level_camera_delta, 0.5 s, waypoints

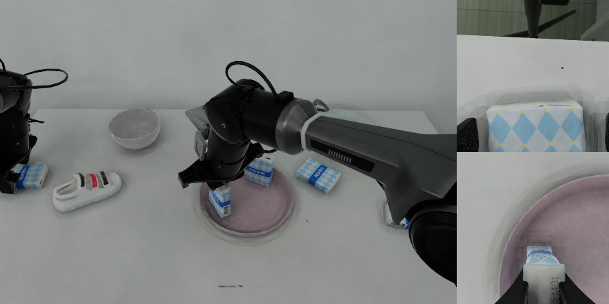R -20 448 381, -16 95 29, 88 0 48, 16. L -439 506 453, -34 94 -3, -9 0 100, 78. Camera 527, 0 70 71, 100 0 0

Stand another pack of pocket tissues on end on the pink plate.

R505505498498500499484 L502501499500500499450
